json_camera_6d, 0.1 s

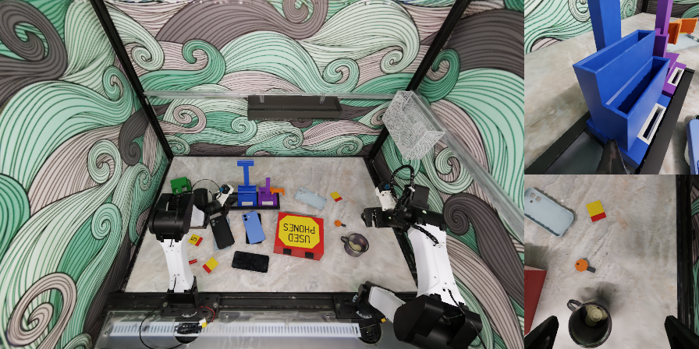R 422 153 791, -3 14 99, 100 -5 3, 93. L -125 119 1006, 75 -23 62, 61 60 -52, 0. Camera 894, 1 -64 -77
{"right": {"position": [0.422, 0.153, 0.791], "rotation": [-0.050, -0.990, 0.134, 0.998, -0.046, 0.032], "gripper": 0.093}, "left": {"position": [-0.125, 0.119, 1.006], "rotation": [0.253, -0.767, -0.589, 0.613, 0.599, -0.515], "gripper": 0.000}}

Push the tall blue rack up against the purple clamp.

{"right": {"position": [0.422, 0.153, 0.791], "rotation": [-0.050, -0.990, 0.134, 0.998, -0.046, 0.032], "gripper": 0.093}, "left": {"position": [-0.122, 0.112, 1.000], "rotation": [0.254, -0.749, -0.612, 0.605, 0.617, -0.503], "gripper": 0.000}}
